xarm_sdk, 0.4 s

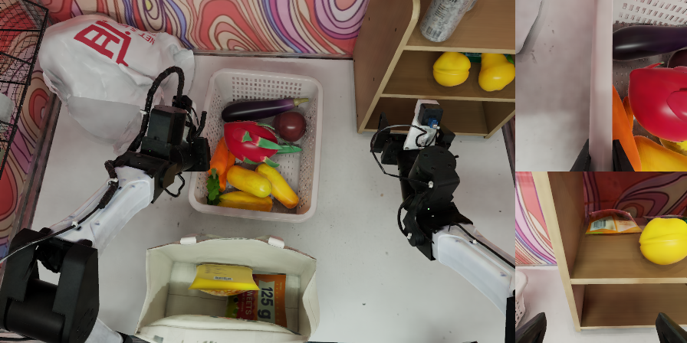R 456 -237 194, 98 -5 -20, -4 -100 2, 88. L 425 175 92, 55 -27 -79, -8 -96 27, 15. Camera 32 44 905, 39 1 -92, 4 -100 1
right.set_servo_cartesian([455.5, -236.9, 194.0, 174.9, -78.7, 2.5])
right.set_gripper_position(836)
left.set_servo_cartesian([425.3, 174.6, 91.6, 160.9, -33.5, 6.0])
left.set_gripper_position(141)

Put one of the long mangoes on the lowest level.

right.set_servo_cartesian([416.7, -168.6, 162.3, 170.4, -61.2, 22.0])
right.set_gripper_position(738)
left.set_servo_cartesian([425.3, 174.6, 91.6, 161.0, -33.6, 5.9])
left.set_gripper_position(89)
